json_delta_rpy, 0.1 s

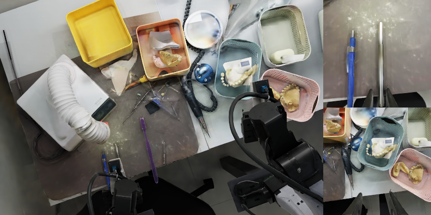R 235 -210 201, 49 -7 -87, -14 -99 0, 36. L 169 178 15, 47 -5 -88, -13 -99 -2, 16. Camera 270 16 1163, 5 -2 -100, -34 -94 0

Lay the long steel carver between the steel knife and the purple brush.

{"right": {"grip": 0.40}, "left": {"position": {"x": 1.0, "y": -0.1, "z": 2.5}, "rotation": {"roll": -0.2, "pitch": -0.2, "yaw": 0.2}, "grip": 0.22}}
